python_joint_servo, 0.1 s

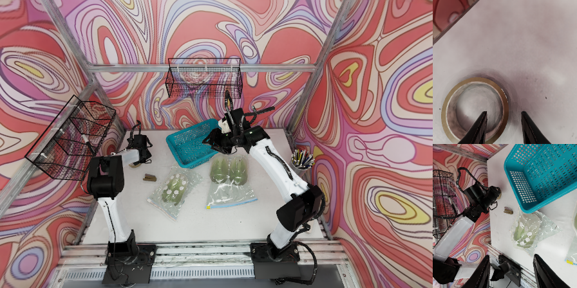R joints 29 96 103 -53 -28 48, 350 -30 321, 32 70 -63, 0 -67 -75, 46. L joints 3 122 78 -15 -23 -29, 495 390 36, 47 41 -78, 64 -77 -2, 35. Camera -124 -55 897, 64 -1 -77, -2 -100 0
right.servo_j([0.503, 1.682, 1.795, -0.918, -0.497, 0.839])
right.gripper.move(0.046)
left.servo_j([0.050, 2.132, 1.366, -0.256, -0.401, -0.512])
left.gripper.move(0.035)

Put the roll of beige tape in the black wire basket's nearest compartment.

right.gripper.move(0.045)
left.servo_j([0.052, 2.176, 1.373, -0.203, -0.396, -0.508])
left.gripper.move(0.036)
